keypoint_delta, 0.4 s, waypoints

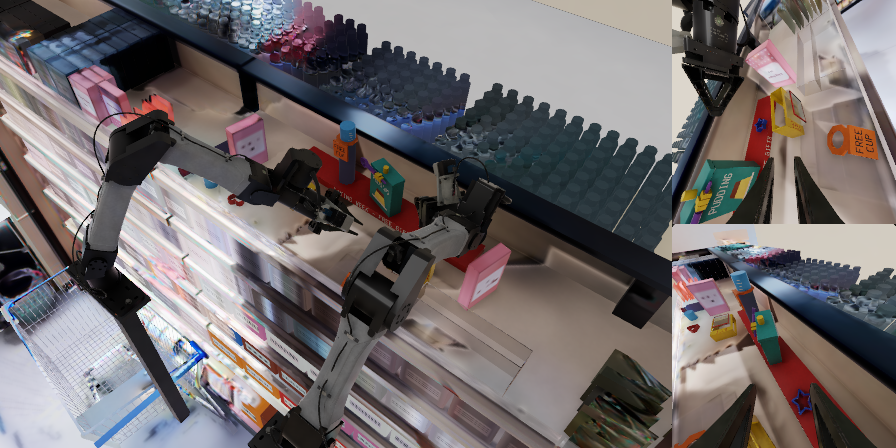R 207 852 812, -28 41 87, 96 7 27, 57. L 42 886 760, 86 48 -18, -47 58 -67, 22. Camera 1023, 0 75 66, 100 0 0

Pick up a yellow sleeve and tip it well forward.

R500486495499497503508496504 L520538536479471413518478494
